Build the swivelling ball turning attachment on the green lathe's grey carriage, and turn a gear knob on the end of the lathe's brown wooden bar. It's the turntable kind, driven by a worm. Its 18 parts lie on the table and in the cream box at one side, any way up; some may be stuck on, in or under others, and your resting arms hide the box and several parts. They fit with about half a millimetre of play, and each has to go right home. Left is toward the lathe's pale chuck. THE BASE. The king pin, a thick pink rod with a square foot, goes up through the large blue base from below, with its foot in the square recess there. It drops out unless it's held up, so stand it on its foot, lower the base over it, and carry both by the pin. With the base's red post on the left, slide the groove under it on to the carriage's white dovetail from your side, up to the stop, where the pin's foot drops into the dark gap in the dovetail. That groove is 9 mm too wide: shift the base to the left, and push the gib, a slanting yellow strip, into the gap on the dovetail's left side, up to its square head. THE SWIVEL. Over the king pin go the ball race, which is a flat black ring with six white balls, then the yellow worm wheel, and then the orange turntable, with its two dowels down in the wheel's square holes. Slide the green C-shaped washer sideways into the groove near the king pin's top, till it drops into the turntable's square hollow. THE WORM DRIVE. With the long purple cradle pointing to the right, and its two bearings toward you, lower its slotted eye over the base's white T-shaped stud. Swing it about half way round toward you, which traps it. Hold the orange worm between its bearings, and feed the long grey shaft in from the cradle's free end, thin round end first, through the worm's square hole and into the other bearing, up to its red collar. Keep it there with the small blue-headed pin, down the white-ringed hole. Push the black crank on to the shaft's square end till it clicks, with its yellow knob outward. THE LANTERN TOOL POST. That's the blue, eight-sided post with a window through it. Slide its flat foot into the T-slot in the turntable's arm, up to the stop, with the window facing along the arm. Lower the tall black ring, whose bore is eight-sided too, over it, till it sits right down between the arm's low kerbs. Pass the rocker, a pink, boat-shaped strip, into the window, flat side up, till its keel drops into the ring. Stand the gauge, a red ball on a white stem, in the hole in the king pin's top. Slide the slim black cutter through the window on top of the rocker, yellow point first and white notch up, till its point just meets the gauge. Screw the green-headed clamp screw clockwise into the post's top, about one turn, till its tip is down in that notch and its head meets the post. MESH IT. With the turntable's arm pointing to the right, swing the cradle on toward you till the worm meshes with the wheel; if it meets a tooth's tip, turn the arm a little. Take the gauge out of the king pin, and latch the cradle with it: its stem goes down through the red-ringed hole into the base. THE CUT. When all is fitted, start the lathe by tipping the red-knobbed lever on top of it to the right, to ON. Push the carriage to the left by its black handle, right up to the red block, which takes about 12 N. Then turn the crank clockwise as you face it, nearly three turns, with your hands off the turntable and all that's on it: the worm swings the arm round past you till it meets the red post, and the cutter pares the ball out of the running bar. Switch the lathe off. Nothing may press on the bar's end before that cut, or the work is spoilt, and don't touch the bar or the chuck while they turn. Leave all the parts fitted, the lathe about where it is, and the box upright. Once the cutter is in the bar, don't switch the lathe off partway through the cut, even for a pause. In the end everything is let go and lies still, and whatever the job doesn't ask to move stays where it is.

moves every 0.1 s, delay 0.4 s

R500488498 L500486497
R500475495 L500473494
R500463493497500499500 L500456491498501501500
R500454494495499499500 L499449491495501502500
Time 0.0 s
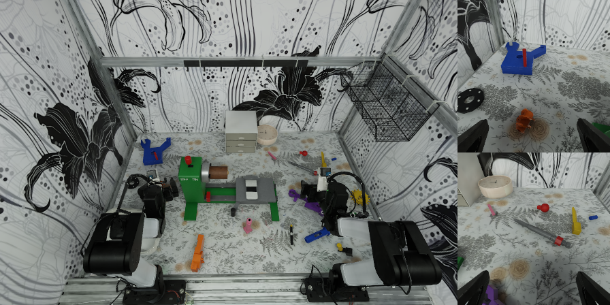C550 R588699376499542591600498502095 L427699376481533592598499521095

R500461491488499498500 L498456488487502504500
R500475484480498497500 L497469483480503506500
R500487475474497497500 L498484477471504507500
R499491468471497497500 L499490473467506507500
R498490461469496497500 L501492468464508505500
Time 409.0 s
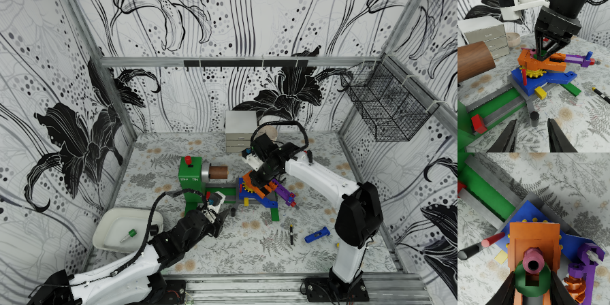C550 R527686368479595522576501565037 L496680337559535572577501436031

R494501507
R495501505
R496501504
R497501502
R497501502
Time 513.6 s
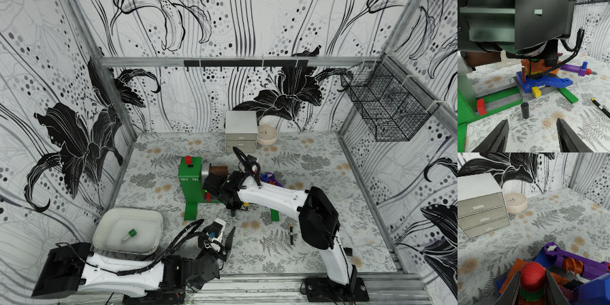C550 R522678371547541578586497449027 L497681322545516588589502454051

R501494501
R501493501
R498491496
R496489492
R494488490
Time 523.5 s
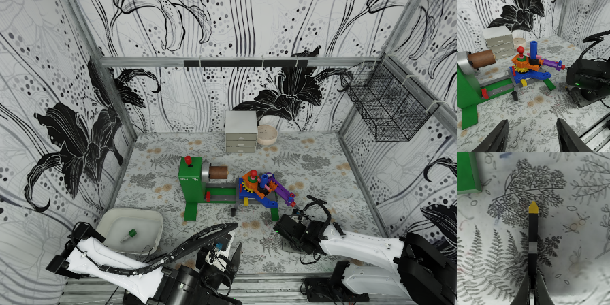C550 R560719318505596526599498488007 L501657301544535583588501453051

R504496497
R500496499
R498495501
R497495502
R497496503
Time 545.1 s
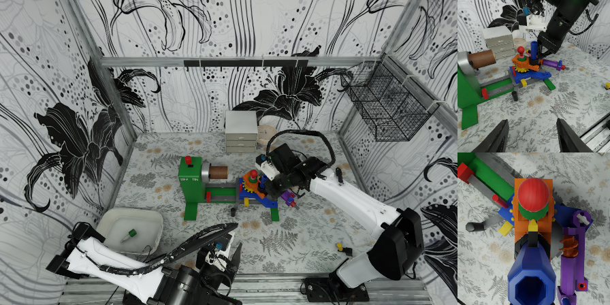C550 R537680356475592531577499564008 L501657301544535583588501453051

R502501497
R502501497
R502501497
R502501497
R501501497
R501501498
R501501498
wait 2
R501500499
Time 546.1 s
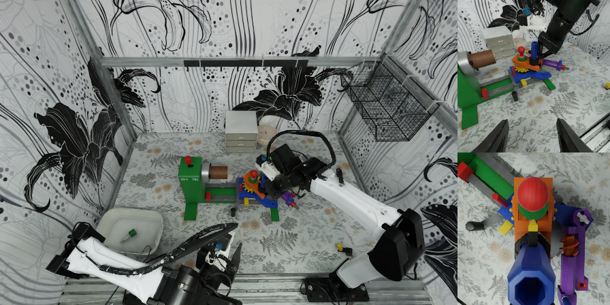C550 R537680356475592531577499564008 L501657301544535583588501453051

R498496503
R498496503
R498496503
R498496503
R498496503
R498496503
R498496503
R498496503
R498496503
R497496504
R497497504
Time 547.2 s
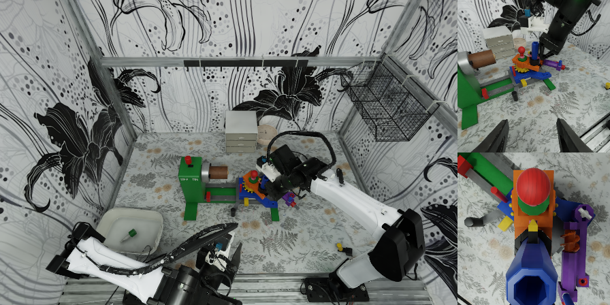C550 R538680355477593530577499564008 L501657301544535583588501453051

R497497504
R497498504
R497498504
R497498504
R498498503
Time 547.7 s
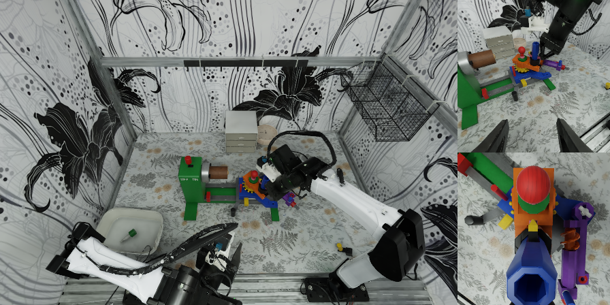C550 R538680354477593529577499564008 L501657301544535583588501453051

R498498503
R498498503
R498498503
R498498503
R499498502
R499499501
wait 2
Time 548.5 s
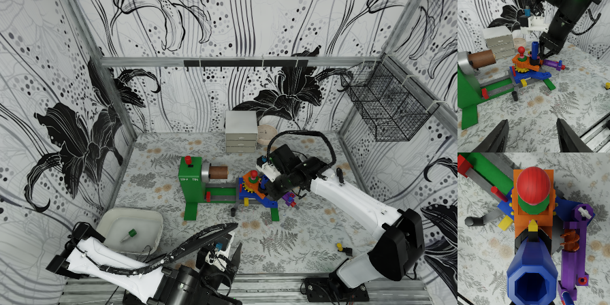C550 R538680355477593529577499564008 L501657301544535583588501453051

hold
R500499501500500500514
R500499501500500500512
R500499501500500500509
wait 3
R502498497
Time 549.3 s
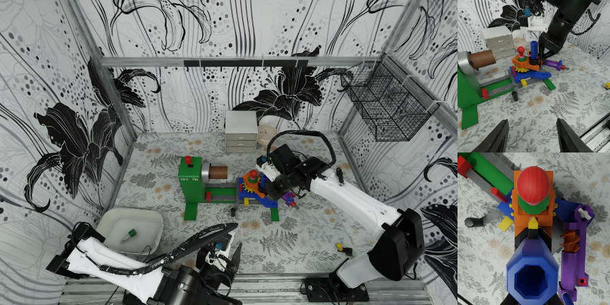C550 R538680355477593529577499564019 L501657301544535583588501453051

R504498494
R505497492
R507496490
R508495489
R509494488
R509496488499500499500
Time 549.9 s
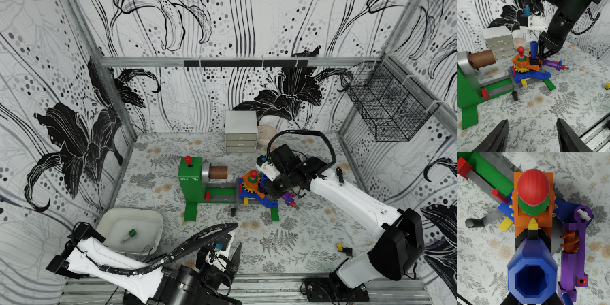C550 R538680355477593530577499564019 L501657301544535583588501453051

R508499489
R506501491
R505500493
R504500494
R504499495
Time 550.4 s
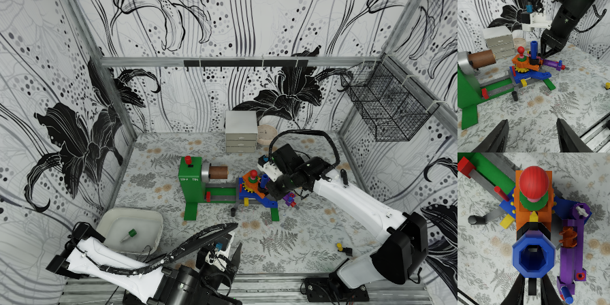C550 R539678353477593530577499564019 L501657301544535583588501453051

R504499495
R503500496
R502501497
R501502499
hold
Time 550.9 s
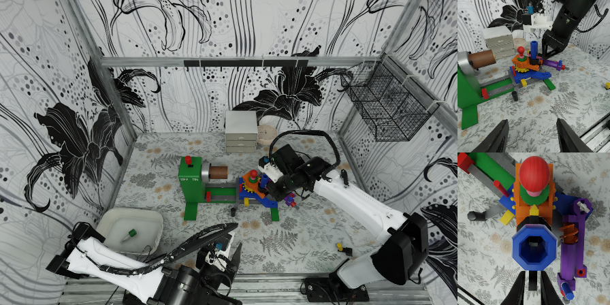C550 R539678352477593529577499564019 L501657301544535583588501453051

hold
hold
R499500500500500500482
R499500500500500500482
R500500500500500500494
R500500501500500500494
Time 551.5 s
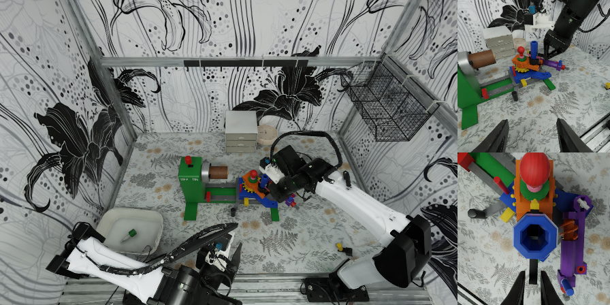C550 R540678351477593529577499564019 L501657301544535583588501453051

R500500501500500500494
R499499500
R499497500
R499497502
R498497503
R497497505
R496497506
R495498507
R494498508
R494499507
R495498507
R496498506
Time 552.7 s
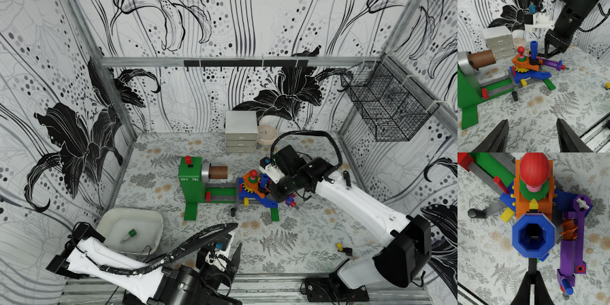C550 R540678351478593529577499564007 L501657301544535583588501453051

R496498506
R496498505
R496498505
R497498504
R498499503
hold
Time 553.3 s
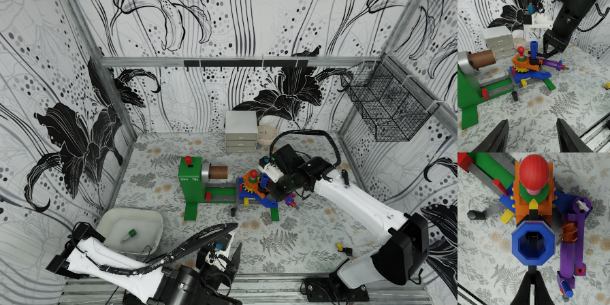C550 R540678352478593528577499564007 L501657301544535583588501453051

hold
hold
hold
R500499500501500501514
R500500500501500501511
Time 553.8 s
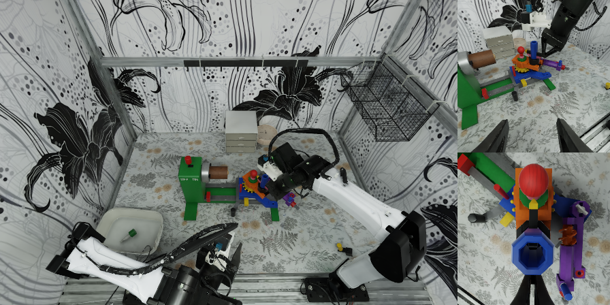C550 R539677353478593529577499564007 L501657301544535583588501453051

R500500500501500501509
hold
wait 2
R503494496
R505487493
R506479491
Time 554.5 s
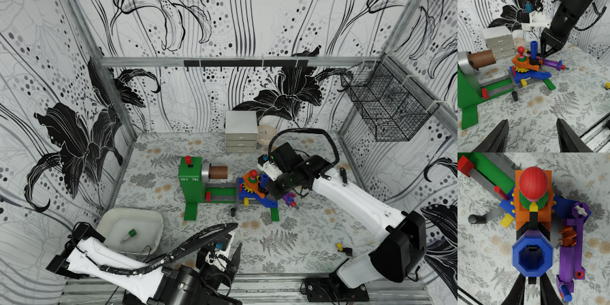C550 R538677354477593529577499564018 L501657301544535583588501453051

R507473490
R505477492
R504485493
R504493494
R503495495
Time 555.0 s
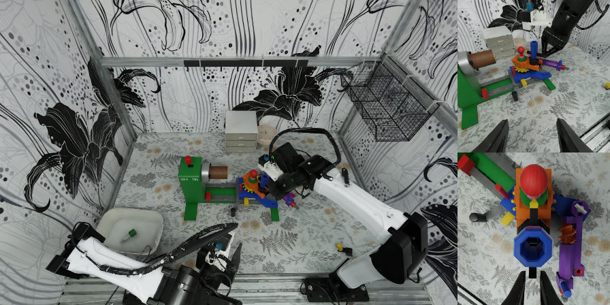C550 R539675353477593529577499564018 L501657301544535583588501453051

R502495497
R501494498
R501494498
R501496499
R501498499
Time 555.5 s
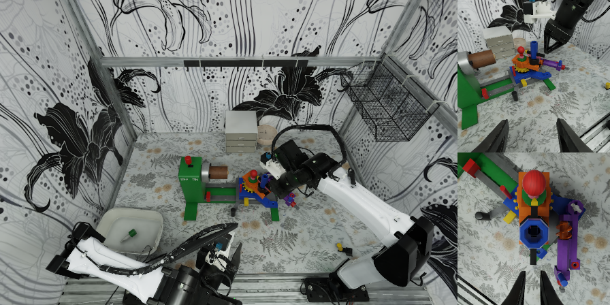C550 R540672352477593529577499564018 L501657301544535583588501453051

hold
hold
hold
hold
R507487494503500503500 L486500506499504505500
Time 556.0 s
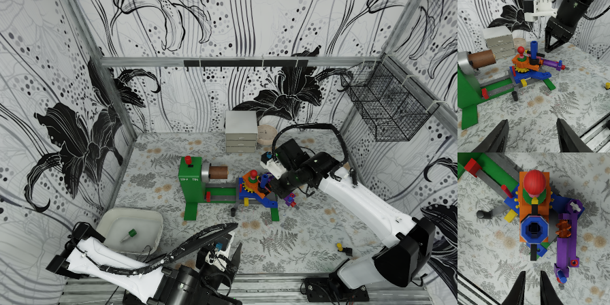C550 R540671351477593529577499564018 L501657301544535583588501453051

R514474488507500506500 L472500511498508509500
R525458477512500511500 L457506519498512518500
R532452468514499513500 L450513524499515526500
R533457462514497512500 L451526529501513539500
R529464462513495511500 L455535530502512549500
R521476466510494508500 L456540531497510556500
R516484470507494506500 L455544531491509560500
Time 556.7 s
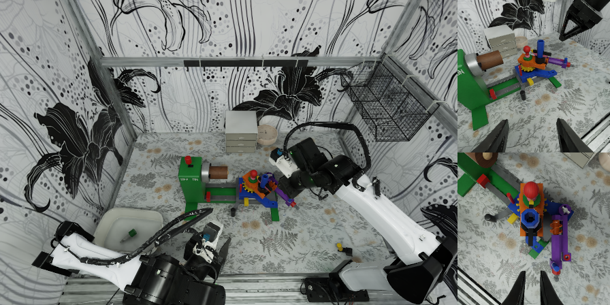C550 R546659347469586539578499563018 L491656306546538580586505449051

R506497482502494503500 L449543527482508557500
R499506493498496500500 L447544524474508554500
R495511500496497499500 L444543515465509545500
R495513504496498499500 L443540509459510536500
R495511505496498499500 L445536500456512522500
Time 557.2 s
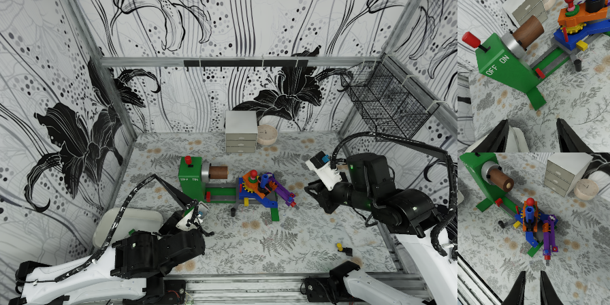C550 R558641333455569557577497564018 L467666323513560579572549451051

R495510504497498499500 L448532496455513511500
R496508504 L452531492458515498500
R498505503 L456531491462517488500
R499501502 L460534494471519478500
R499498502 L463536500479521471500
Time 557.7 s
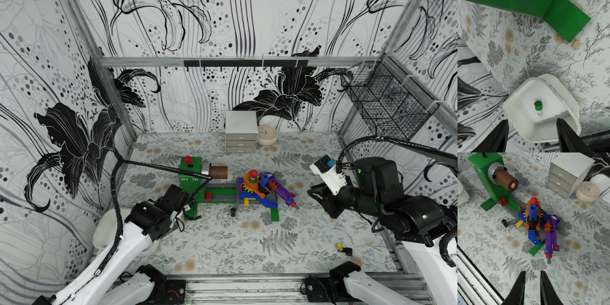C550 R559641331453569556575497566018 L437683329468586540547551428051

R499498502 L468537509492522470500
R499498501 L471536518502523471500
L477531521510521476500
L481526522513518480500
L490513521513514487500
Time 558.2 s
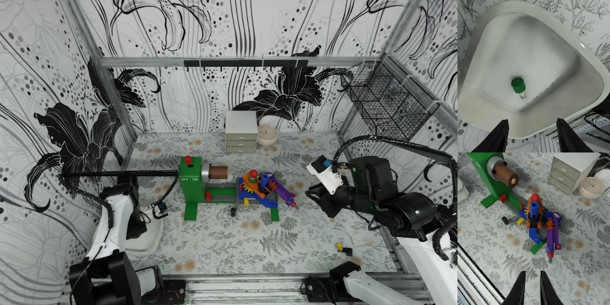C550 R558643331453570554574498567018 L412697322483598494550504413051

L499504519512510492500
L504498517510507495500
L506497514507504495500
L506497511506503495500
L505497510505502496500
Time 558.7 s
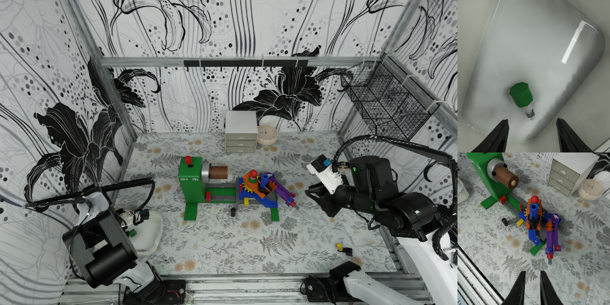C550 R558642332453570554574498567018 L401709323506600496536494407051

L505498508504501496500
L504499505503500497500
L502500503
hold
hold
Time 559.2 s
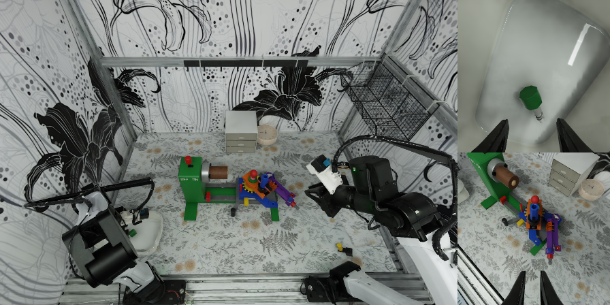C550 R558642332453570554574498567018 L402708326509600501531499405051

hold
hold
L501508499500499500500
L503514499500497500500
L504519498500496500500
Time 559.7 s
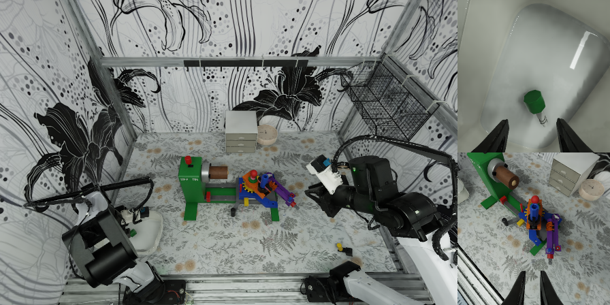C550 R558642332453570554574498567018 L403708327511599504531500405051

L506521496499496499500
L505517497500497500500
L505514499
L505512499
L505513498
L505513497
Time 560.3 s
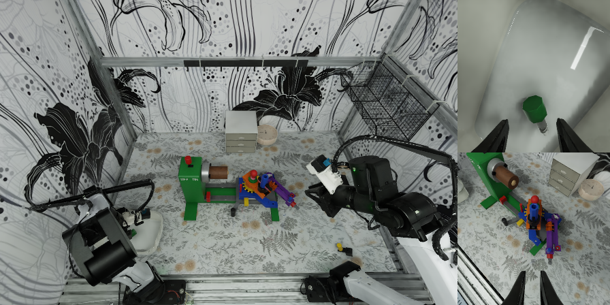C550 R558642332453570554574498567018 L402712327510599505533501406051

L505515496
L505511497
L505508497
L505505497
L505505496
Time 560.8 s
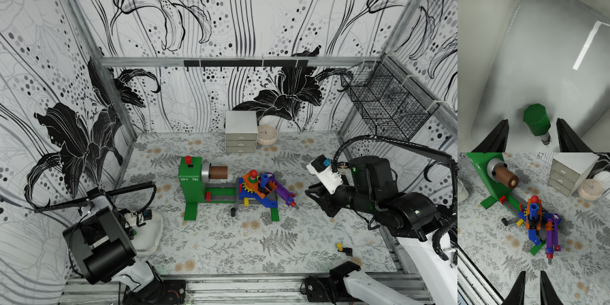C550 R558642332453570554574497567018 L403715328509599506534503406051

L505505495498498498500
L506505495498498498500
L505504495
L504503496
L502501498
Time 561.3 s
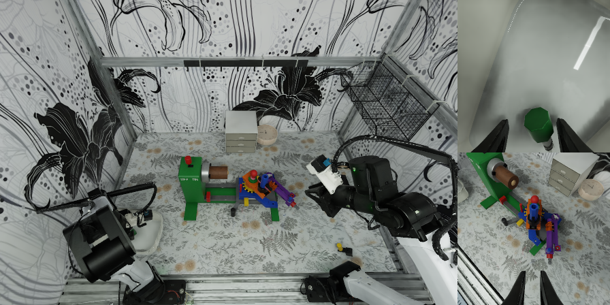C550 R558642332453570554574497567018 L403717328509599507534503406051

hold
hold
hold
L500500500500501500460
L500500500500501500460
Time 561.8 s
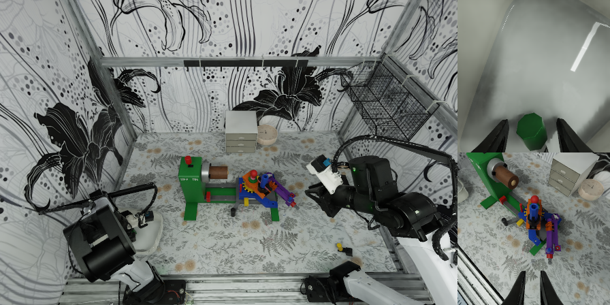C550 R558642332453570554574498567018 L404718327510599505535501406051

L500500500500501500478
L500500500500501500483
L500500500500500500483
L500500500500500500483
L500495500
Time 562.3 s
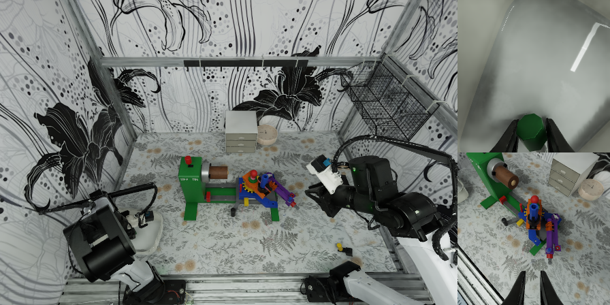C550 R558642332453570554574498567018 L404718327510599505535501406027

L500490500
L500475500
L499460501
L497463503
L498474502
L501489497
